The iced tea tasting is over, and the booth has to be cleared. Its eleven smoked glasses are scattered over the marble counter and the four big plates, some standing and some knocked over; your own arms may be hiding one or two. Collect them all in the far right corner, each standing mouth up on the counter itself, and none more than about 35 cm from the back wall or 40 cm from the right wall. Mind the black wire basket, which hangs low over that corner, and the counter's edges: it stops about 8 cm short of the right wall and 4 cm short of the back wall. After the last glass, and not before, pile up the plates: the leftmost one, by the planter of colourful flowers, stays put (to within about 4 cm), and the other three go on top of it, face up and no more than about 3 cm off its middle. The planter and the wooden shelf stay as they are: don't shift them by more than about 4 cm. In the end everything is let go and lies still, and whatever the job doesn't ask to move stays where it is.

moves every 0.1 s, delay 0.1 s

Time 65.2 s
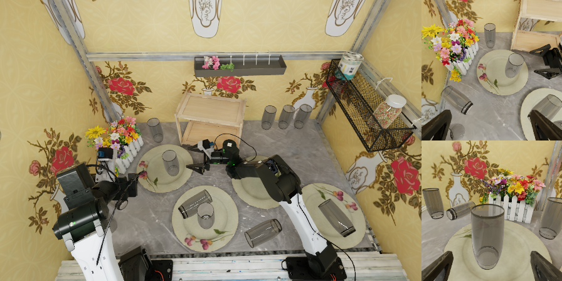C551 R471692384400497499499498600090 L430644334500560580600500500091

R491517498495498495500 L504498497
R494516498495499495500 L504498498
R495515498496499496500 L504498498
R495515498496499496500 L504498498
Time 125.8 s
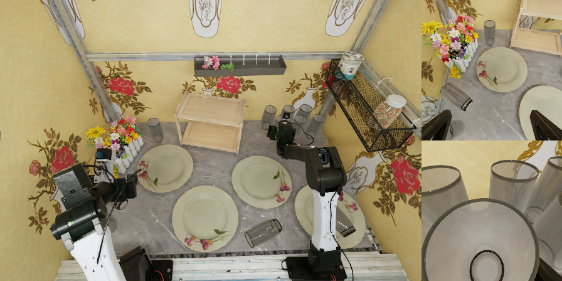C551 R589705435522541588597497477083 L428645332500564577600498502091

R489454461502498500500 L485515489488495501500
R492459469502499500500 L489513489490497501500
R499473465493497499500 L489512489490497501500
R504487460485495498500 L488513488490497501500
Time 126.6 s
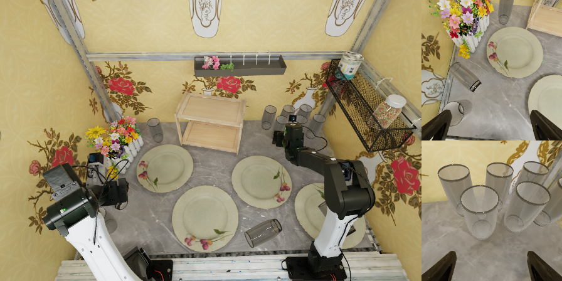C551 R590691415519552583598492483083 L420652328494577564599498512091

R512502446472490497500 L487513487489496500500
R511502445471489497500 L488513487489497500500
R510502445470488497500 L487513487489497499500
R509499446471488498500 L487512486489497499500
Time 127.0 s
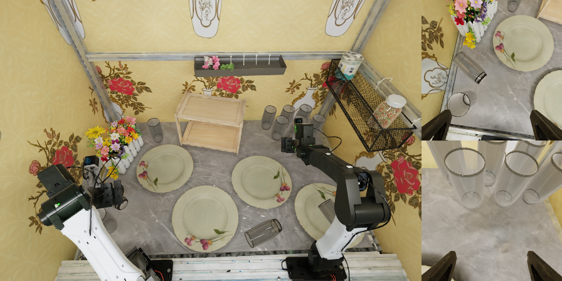C551 R596692401517571569598484492083 L415656325492582556599498517091

R508496445472488498500 L487512486489497499500
R508495442472488499500 L488512486489498499500
R508494441472488499500 L488513485489498499500
R504494451478490500500 L492509487492499499500
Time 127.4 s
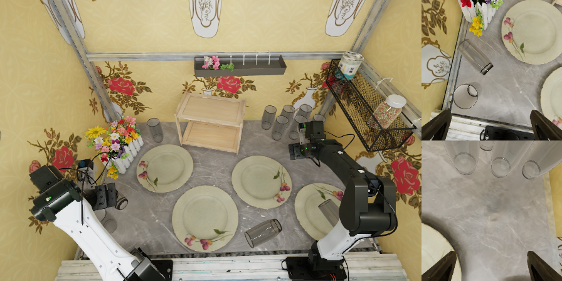C551 R602692389515585550598480504083 L410661322492588547598497521091

R504493450478490500500 L493509487492499499500
R504492447477490501500 L492510487491499499500
R503490454480491501500 L493509489492499498500
R505489452479492501500 L492511488491498498500
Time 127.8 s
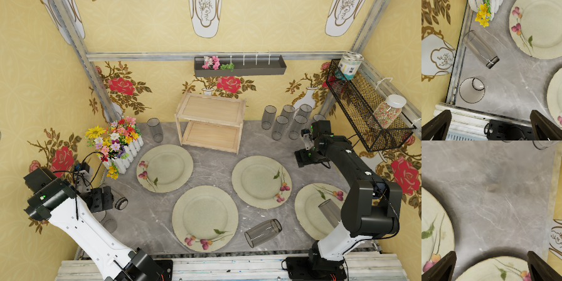C551 R606692378514593533597480514083 L406663320492591541597498524091

R505490447478491501500 L492511488491498498500
R503490453481492502500 L494510489492499498500
R504490449479492502500 L493512488492499498500
R505488446477491502500 L493514487491499497500
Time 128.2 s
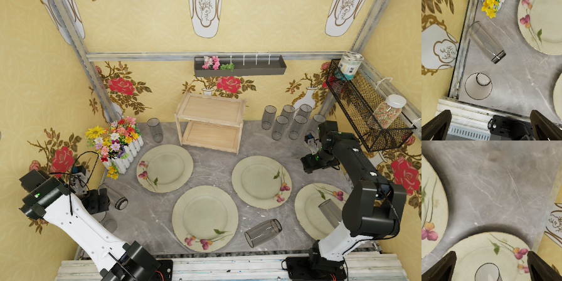C551 R609691367514598517596482523083 L403666318491593536596499526091

R503488453480492502500 L495513489492499497500
R505489449478492502500 L495516489492499496500
R505491445476491502500 L495518489492499496500
R505491451478493501500 L496517490493499497500
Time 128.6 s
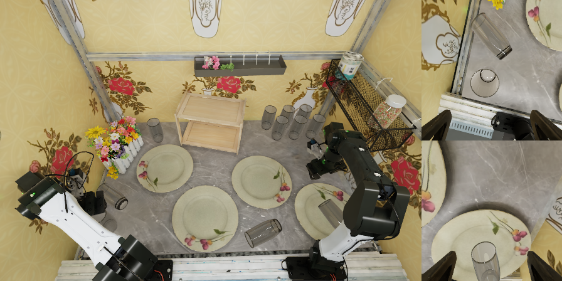C551 R612690358513599503594487532083 L400669316492595530596499528091

R506495448477493501500 L496519493493499497500
R506496448477493502500 L496519495495500498500
R505498451478493502500 L496518496495500498500
R504501452478494502500 L497517497496500498500
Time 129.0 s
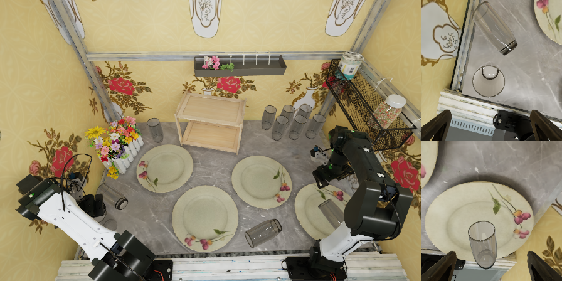C551 R617689348515598489592490537083 L398673315493596526596499529091

R500504455480494503500 L498515497497500498500
R498503461483496503500 L500513497497500498500
R497504467486497503500 L501512498497500498500
R496504473489498503500 L502511498
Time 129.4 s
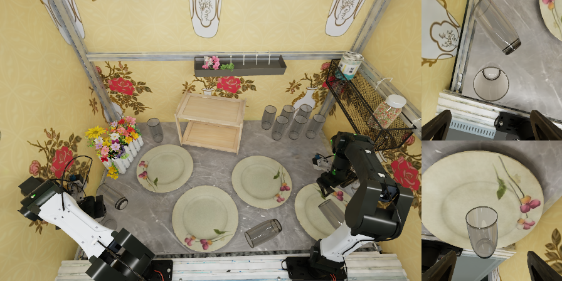C551 R619692342516597480591494542083 L397676315493596526596499529091

R496505475490498503500 L503511498498500498500
R496505478492499503500 L503511498498500498500
R496504480493499503500 L503510498
R496504481494499503500 L504509499
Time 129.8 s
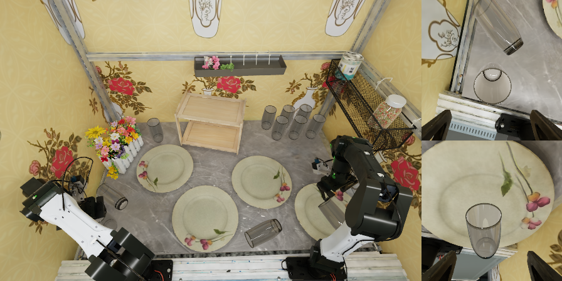C551 R619695339516596476590496542083 L397678315493596525596499529091

R496503481494499503500 L504508499
R495501482494499503500 L504507498
R495497483494499502500 L505506498
R494495484494499502500 L505506498498500498500
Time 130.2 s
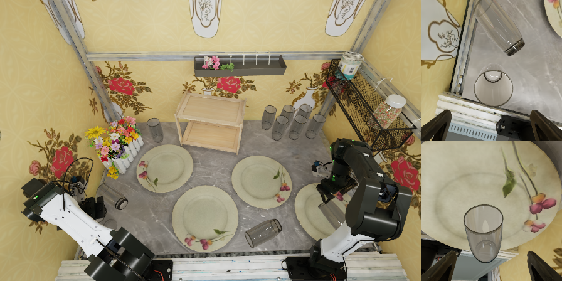C551 R620697339515596476590496543083 L396678315492596526596500529091

R494495483494499503500 L505505497498500498500
R493495483494499503500 L505505497498500498500
R493495483494499503500 L505504497498499498500
R493494483494500503500 L504502498
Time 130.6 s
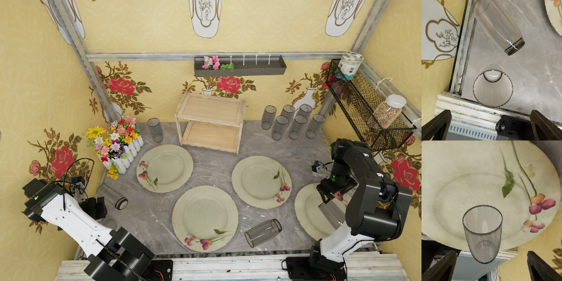C551 R620698338516596475590497543083 L397680315493597525596499529091

R494494486495500502500 L503501498
R495495489496500502500 L503500498
R497497493 L503500498
R498499497 L502500499
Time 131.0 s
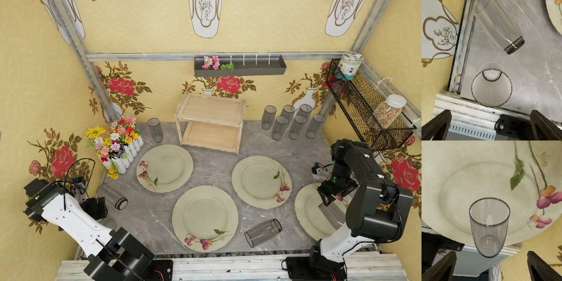C551 R618696335514595471590499543083 L397680315494597524595499530091

hold
hold
hold
hold
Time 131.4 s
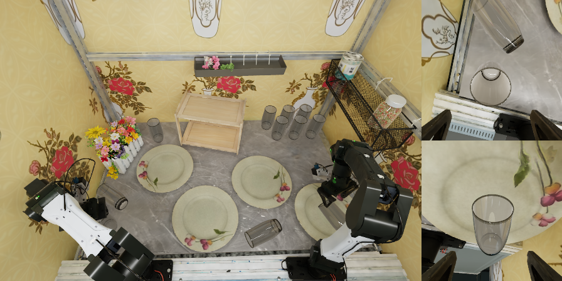C551 R618696334514594470590500543083 L398680315494597524595498530091

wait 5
R502511498499501499508 L498511503
R504522494498502499508 L497523505
R505531491498502499500 L495531508
R506533491 L492529511
R507526497 L489519512502500504500
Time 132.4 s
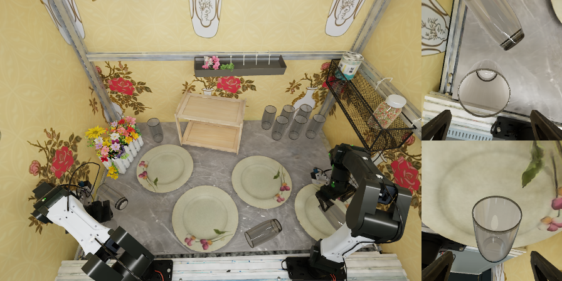C551 R618703331513594468591502542090 L399689315498598522595496529091

R507522499 L488516511503500504500
R507520500 L488514510502499503500
R506520498 L490516509
R505515498 L492511508
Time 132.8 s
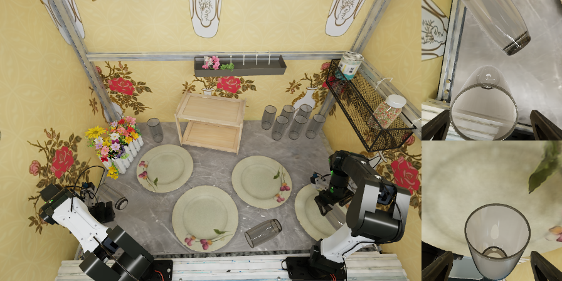C551 R619708330513594469591501541090 L398693317496597523596497529091

R505513499 L492509507
R505512498 L493508506
R505513496 L494510505
R505514495 L494512505
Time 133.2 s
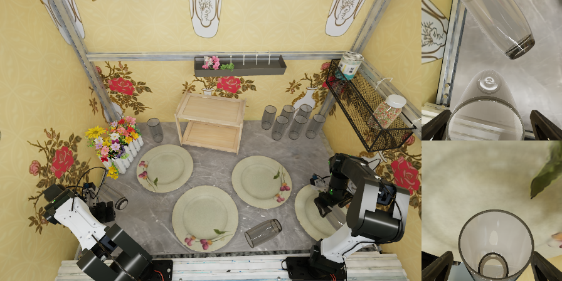C551 R620710330513595470591501542090 L398696318495597523595498530091

R504514496 L494512505
R504512496 L494510505
R504509497 L494506505
R504507498 L494503504
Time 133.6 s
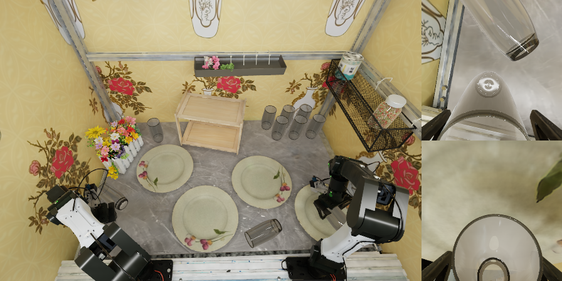C551 R620713329513595470591501542090 L397698318495597523595498530091

R503506498 L495502503
R503506497 L496502503
R502505497 L496502503
R502505496 L497502502
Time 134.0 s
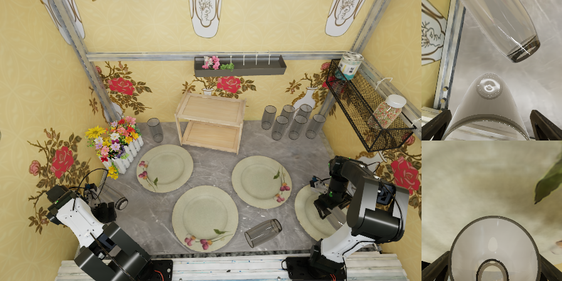C551 R620713329513595471591500542090 L397699319495597523595498530091

R502504497 L497501501
R502503498
hold
hold
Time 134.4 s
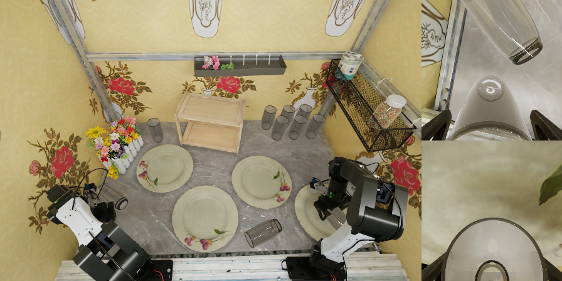C551 R621714328514594469591500542090 L396699319494597523595498530091

hold
hold
R499499500500500500460 L500500500500500500460
R499499500500500500460 L501499500500501500460
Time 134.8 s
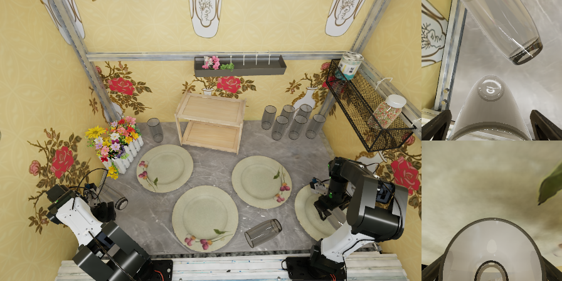C551 R621714329514594469591500542072 L396699319494597523595498530072

R499499500500500500460 L500499500500501500460
R499499499500500500460 L500499500500500500460
R499499499500500500460 L501499500500500500460
R499498499500500500460 L501499500500500500460
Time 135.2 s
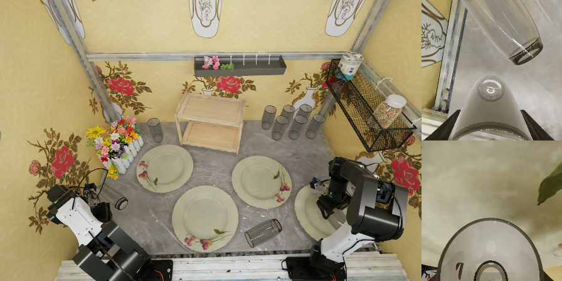C551 R621714329514594469591500542064 L396699319494597523595498530064

R499488500 L500495500
R499480500 L500491500
R499474500 L500489500
R500470502 L500487501
R500468510506502499490 L498479502
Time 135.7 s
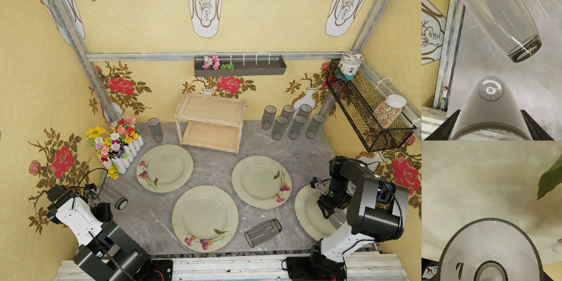C551 R621711329514594468591501542064 L397698319496597522595497530064

R499468517509503499490 L497473503
R499474514508503500490 L497476503
R499481509506502500490 L498484502
R498487503503502500490 L500492500
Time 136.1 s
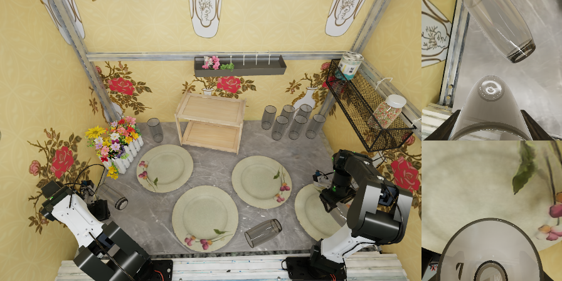C551 R622706333514595474591498541064 L396693319495597523595498530064

R498489501 L500494501
R499489501502501499490 L499493502
R500489502503501499490 L498493503
R500490503503501499490 L497493502
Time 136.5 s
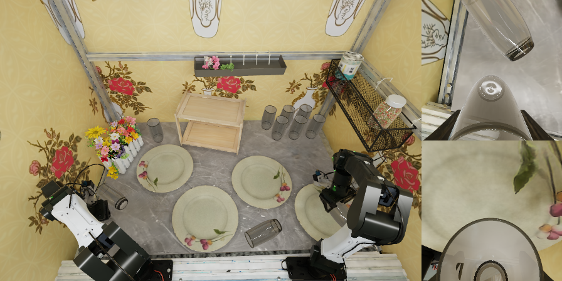C551 R621705332513595473592499540064 L397693319496597522595497530064

R500493503 L497494502
R500497502 L499497501
hold
hold
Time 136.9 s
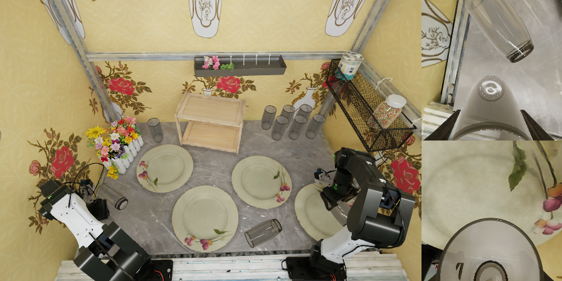C551 R621703333514596475592497539064 L396692319495597523595498530064

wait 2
R500498512505501500490 L514496505499501499490
R500494524511503500490 L528493509496502498490
R500492531515504500490 L536491511495502497490
R501492537518504499490 L538490512494499496490
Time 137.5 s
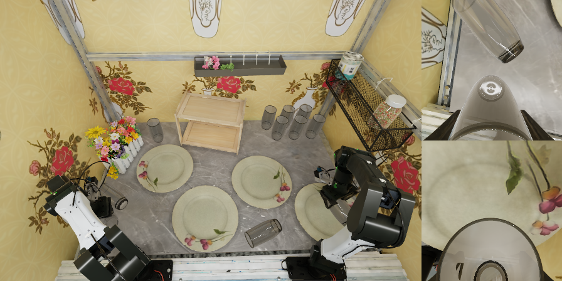C551 R621701337513597481593495538064 L403690323497598521597498524064

R501492539519505499490 L537492512493496496490
R501490542520505500490 L537493514493496497490
R502492534516504500490 L524497507494495497490
R502491535517504500490 L522499508494494498490
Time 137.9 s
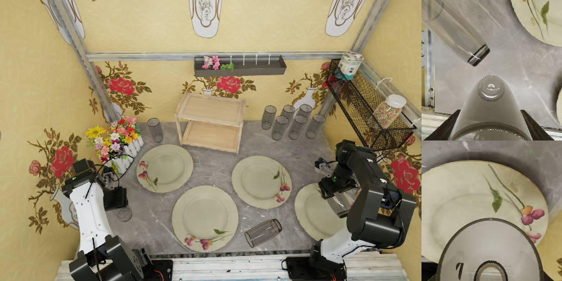C551 R621699346512599495594490533064 L416687329500598518598496520064

R502491537518504500490 L524500512494493498490
R502488543521505500490 L532499520494496499490
R503489538518504499490 L523500515495495499490
R504488540519504499490 L520501514496494500490
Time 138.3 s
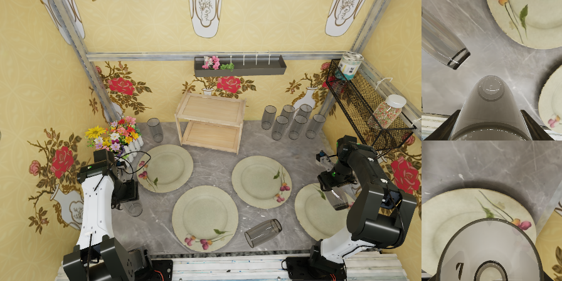C551 R620697353512599506595487527064 L425685335502599515598495519064

R504487542520504499490 L522501515495494500490
R504485547523504500490 L530500520495496500490
R504486541520503500490 L522501516496496500490
R505484544521503500490 L521502515497494501490
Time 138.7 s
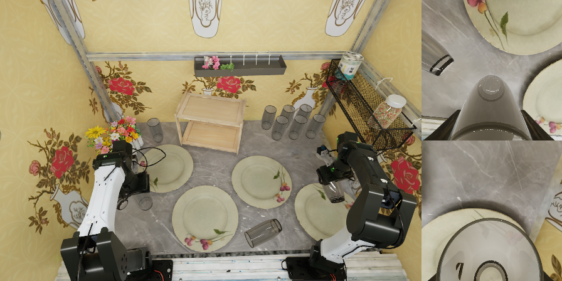C551 R620696360511598517596485522064 L435684341503599513598495519064

R505483546522504500490 L523502516496494502490
R505482549523504500490 L527501520497495502490
R505481553525504500490 L531501522497496502490
R506480556527504500490 L531502521497494503490
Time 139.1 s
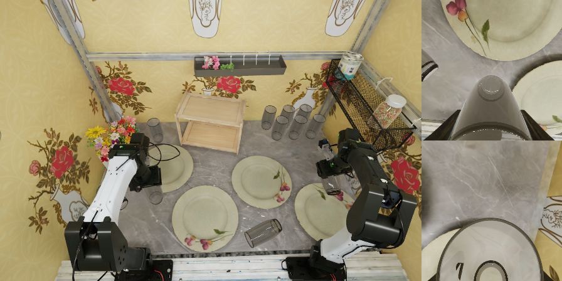C551 R620693368511595529597484516064 L444683347503599511598495520064

R506481556527504500490 L528502520497494503490
R506481557528505500490 L530503520498494504490
R506482557528505501490 L529504519498494504490
R506485552525504501490 L524504517498494504490
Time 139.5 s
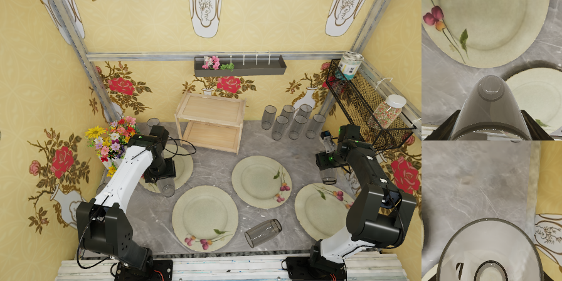C551 R621689379512588546598482508064 L456682354502599511598496521064

R506490552525504501490 L526505517498495504490
R506492553526504501490 L527505518498495505490
R505493550525504501490 L524505517499495506490
R506490552527504501490 L526506517499495506490
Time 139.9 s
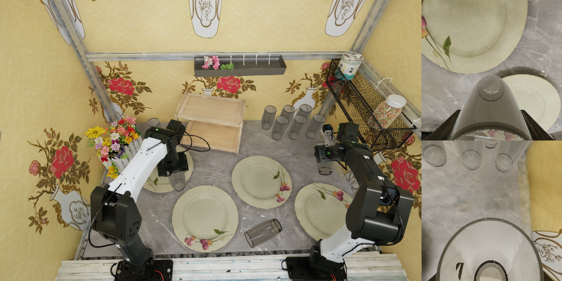C551 R622688388513580558599483500064 L467682361501599512598497522064

R507485555529504501490 L527507517499495506490
R507483552528503501490 L523507516500495506490
R507482553529504501490 L526509516500495505490
R508481554530504501490 L527509516501495506490
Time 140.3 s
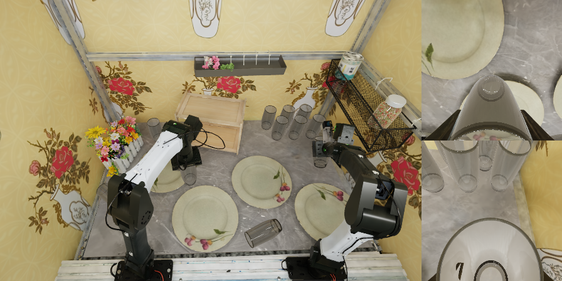C551 R623689398515571569599486493064 L477682366499599514597497523064

R508481554529504501490 L527508518501495506490
R508483553529505501490 L530510518502495506490
R509484553529506501490 L529512518502495506490
R509482553530506501490 L530513518502494507490
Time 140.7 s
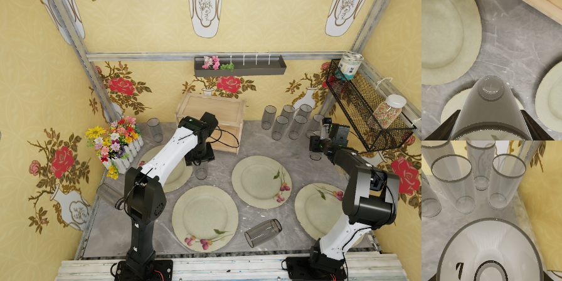C551 R623692409516561578599492487064 L490682373499598517597497524064

R509478543526505500490 L518513512501495506490
R511479540526506500490 L517517512502495506490
R511477539526506500490 L516519511502495506490
R511479540526506499490 L519519515503495506490
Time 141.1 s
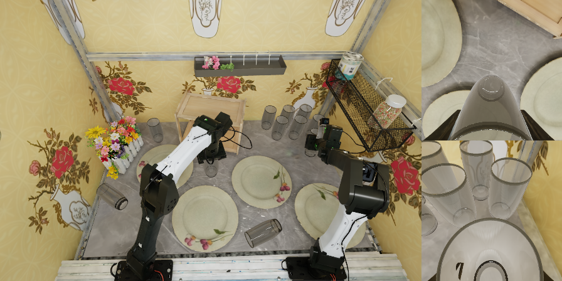C551 R624697416517554583598497481064 L499684376498598519596497526064

R508484533523504498490 L513525513503496506490
R508482526521503497490 L506528506501497506490
R507483520518502497490 L499528504501497506490
R506487516515502497490 L498527506501497506490
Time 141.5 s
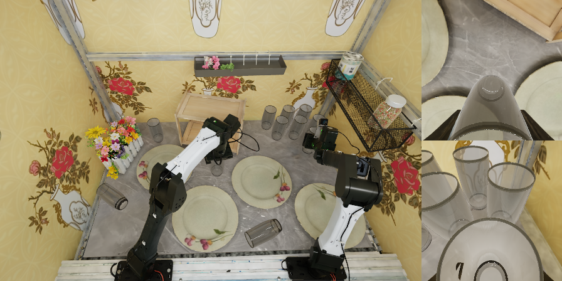C551 R625700421519547586598499478064 L505689378497598521596498527064

R506489514514502497490 L497524507502498505490
R505490512513501497490 L497519507502498505490
R505492510512501497490 L495521505501498505490
R504495509511501498490 L494519504501498505490
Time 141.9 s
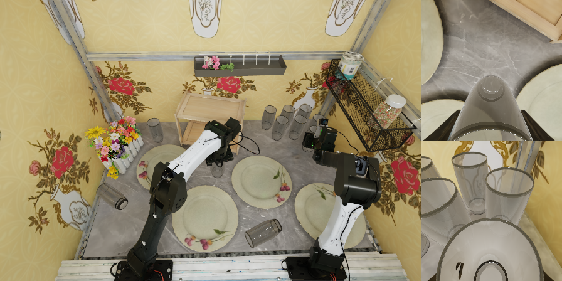C551 R625700423520544587598500478064 L505692379496598522596498528064

R504497508510501498490 L494522503501498505490
R503499507509501498490 L493520502501498505490
R503500506509501498490 L494515503502499504490
R503500505508501498490 L494509504502499504490
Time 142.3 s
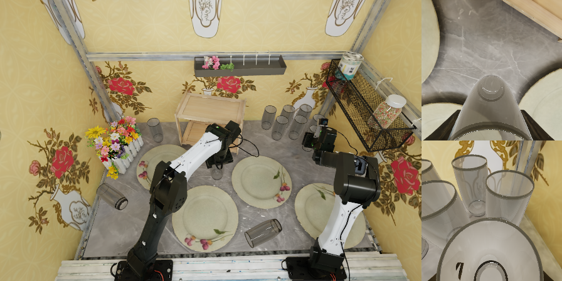C551 R625700424520542588597500478064 L505698378495598520596499528064

R503499505508501498490 L495505504502499504490
R503500504507501498490 L494503504502499504490
R503500504507501498490 L494503504502499504490
R503500504507501498490 L494503503502499504490
